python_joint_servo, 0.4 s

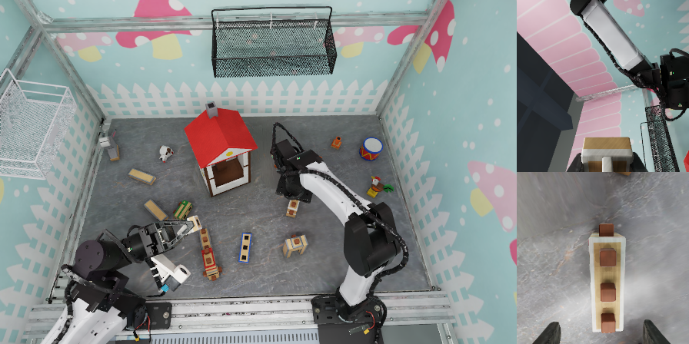R joints 26 102 82 -63 9 45, 330 -170 107, 18 -9 -98, -33 -94 3, 62. L joints -29 27 27 19 42 99, 138 100 358, 29 -93 24, 43 -10 -90, 30. Camera -105 -27 986, 51 -3 -86, -3 -100 2
right.servo_j([0.460, 1.776, 1.428, -1.093, 0.164, 0.791])
right.gripper.move(0.062)
left.servo_j([-0.504, 0.469, 0.466, 0.338, 0.741, 1.736])
left.gripper.move(0.030)

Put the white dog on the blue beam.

right.servo_j([0.434, 1.757, 1.395, -1.032, 0.178, 0.765])
right.gripper.move(0.063)
left.gripper.move(0.000)
